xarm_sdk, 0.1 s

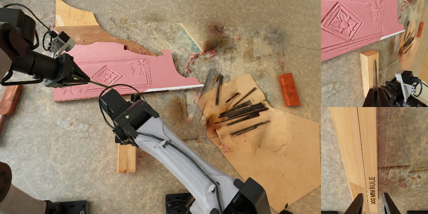R 233 -21 104, 2 2 -100, -4 -100 -2, 30. L 391 122 191, 5 -68 -73, 0 -73 68, 7. Camera 152 -24 712, 28 -14 -95, -4 -99 14
right.set_servo_cartesian([232.9, -21.2, 104.1, -179.1, -0.9, -2.3])
right.set_gripper_position(281)
left.set_servo_cartesian([391.0, 122.5, 191.4, 137.3, -2.0, 1.9])
left.set_gripper_position(68)

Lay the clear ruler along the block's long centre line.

right.set_servo_cartesian([233.3, -16.2, 80.9, -179.7, 0.2, -0.3])
right.set_gripper_position(142)
left.set_servo_cartesian([391.2, 122.4, 191.4, 137.3, -2.0, 1.9])
left.set_gripper_position(0)
